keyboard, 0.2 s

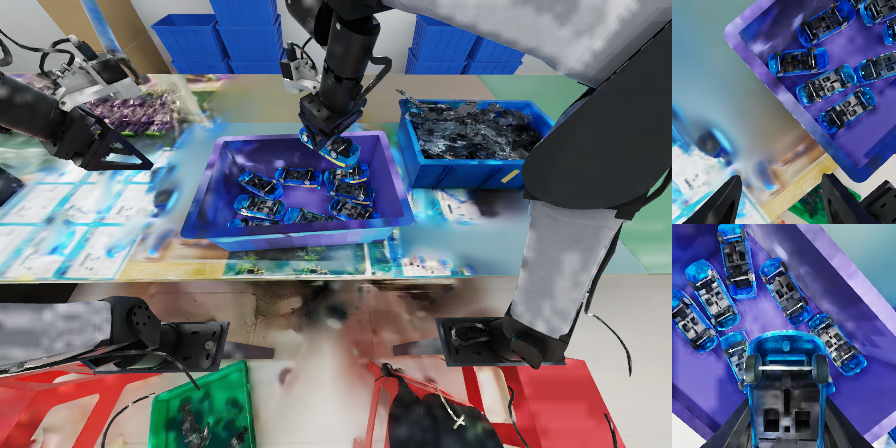R -20 251 367, -24 95 22, 64 -2 77, 50. L -346 233 292, 29 89 36, 79 -1 -61, 64. Camera 458, 1 84 55, 100 -1 0

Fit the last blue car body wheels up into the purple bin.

R> a32 f27 w6 q6 x14 L> x1
